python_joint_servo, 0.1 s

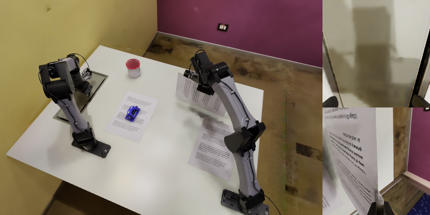R joints 46 132 153 -85 32 -43, 411 -89 247, 62 -11 -78, 77 -10 63, 9. L joints 36 105 71 -51 -6 36, 264 611 37, -1 14 -99, 0 -99 -14, 88. Camera -208 -71 916, 51 19 -84, 35 -94 1
right.servo_j([0.809, 2.310, 2.666, -1.487, 0.562, -0.748])
right.gripper.move(0.009)
left.servo_j([0.633, 1.832, 1.244, -0.895, -0.104, 0.633])
left.gripper.move(0.088)

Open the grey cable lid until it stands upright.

right.gripper.move(0.000)
left.servo_j([0.627, 1.837, 1.210, -0.858, -0.099, 0.625])
left.gripper.move(0.089)
